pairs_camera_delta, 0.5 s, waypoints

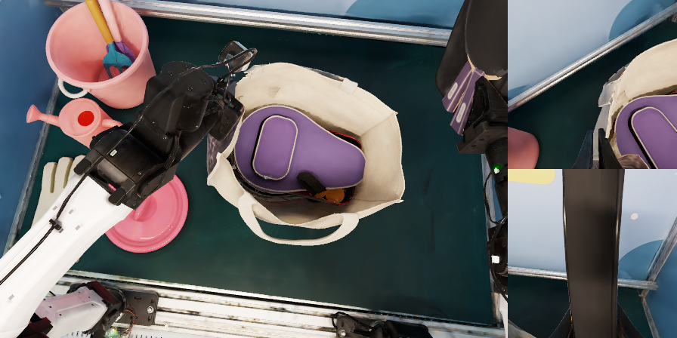R 334 -114 452, 3 -92 39, 100 1 -6, 30. L -42 -142 556, 40 -59 70, 78 62 8, 7. Camera 803, 1 -25 -97

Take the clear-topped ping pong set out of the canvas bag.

R: position x=+22 y=-19 z=+40 rotation rx=+6.5 ry=-11.4 rz=+0.8 grip=-30 | L: position x=-2 y=-3 z=+7 rotation rx=-0.9 ry=+0.8 rz=-2.8 grip=-7
